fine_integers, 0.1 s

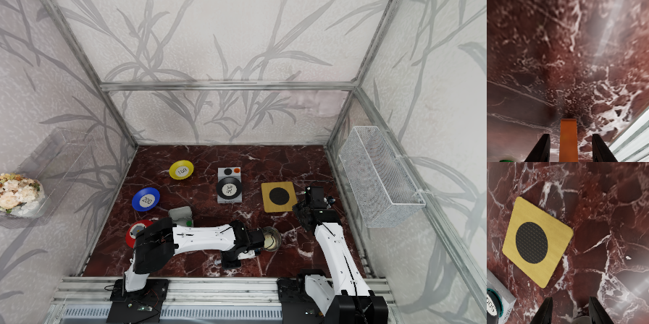R 256 -308 122, 48 -1 -88, -77 -48 -42, 35. L 102 -12 25, -4 22 -97, -98 -18 0, 37. Camera -107 -85 905, 63 1 -78, 1 -100 -1
25579,-30850,12234,-24317,14357,-6288,3506,10198,-1150,2541,-22968,19112,2646,3676

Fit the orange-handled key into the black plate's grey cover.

25585,-30850,12238,-24315,14356,-6291,3563,10420,-1404,2927,-23085,19196,2312,3176
